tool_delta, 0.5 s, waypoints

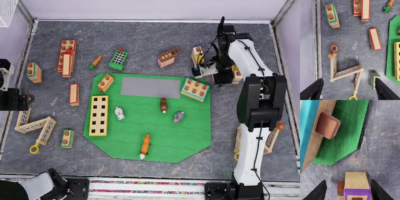R 263 844 439, 2 100 -1, -8 1 100, 69. L -436 667 280, 1 91 41, 100 0 -2, 84. Camera 863, -2 93 38, 100 2 0

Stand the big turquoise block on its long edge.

R499505501497500501501 L500500500500500499501
